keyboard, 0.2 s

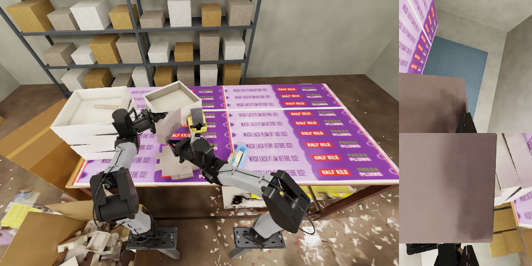R -139 568 436, -81 5 58, -6 98 -16, 0. L -163 510 550, 83 -2 55, -19 -95 25, 1. Camera 860, -2 76 65, 100 2 0

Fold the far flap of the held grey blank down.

R> d10 f4 w15 q4 j1 L> x1
